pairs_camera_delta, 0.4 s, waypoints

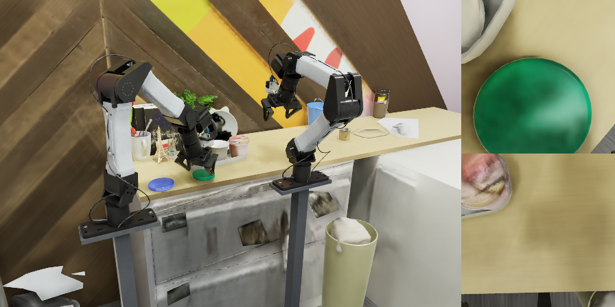R 171 -136 1374, -19 68 71, 90 -16 40, 91. L -105 58 1296, 18 72 67, 90 16 -40, 91. Camera 555, 0 -93 -36

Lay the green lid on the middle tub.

R: position x=+0 y=-1 z=+0 rotation rx=+0.5 ry=+0.6 rz=+0.6 grip=+1 | L: position x=+1 y=+17 z=+20 rotation rx=-1.7 ry=+0.0 rz=+0.7 grip=+1
